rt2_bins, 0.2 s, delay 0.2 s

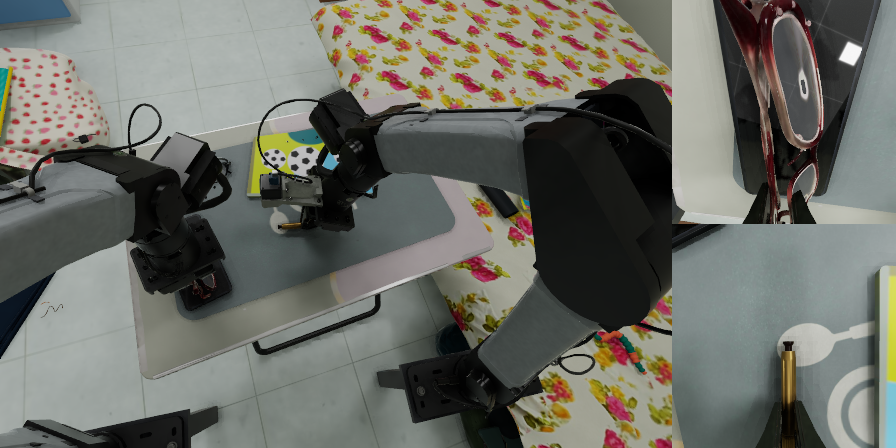R 291 -50 23, -3 46 -89, 99 -8 -8, 10. L 221 134 39, -6 3 -100, 36 -93 -5, 15. Camera 52 -1 569, 38 -16 -91, -19 -98 10

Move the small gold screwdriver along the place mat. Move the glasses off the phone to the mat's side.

0 142 91 135 128 127 95 243 142 133 135 127 127 81 227
